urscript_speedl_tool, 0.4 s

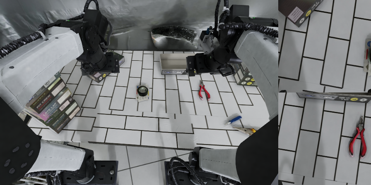R 221 369 388, -4 88 48, 100 0 8, 93. L -143 384 412, -3 89 46, 100 -1 8, 84. Camera 580, -1 79 62, 100 2 0

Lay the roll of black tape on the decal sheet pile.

speedl(in_tool([0.000, 0.000, 0.000, 0.00, 0.00, 0.00]), a=5) # right
rq_move(0) # right
speedl(in_tool([-0.003, -0.049, -0.032, -0.06, 0.04, 0.13]), a=5) # left
rq_move(25) # left
